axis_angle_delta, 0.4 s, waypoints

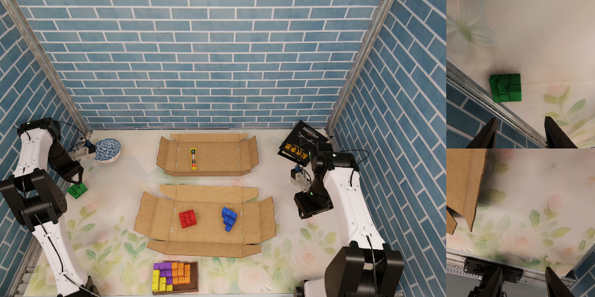R 230 -326 169, -2 0 -100, 34 -94 -1, 44. L 408 468 97, -4 -1 -100, -60 -80 4, 51. Camera -119 -62 895, 64 -1 -77, -1 -100 0

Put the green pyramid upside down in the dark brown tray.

right position: 0.0 0.0 0.0; gripper: 4.3
left position: 0.8 -0.1 -3.7; rotation: 0.08 -0.93 0.35 3.3; gripper: 5.2
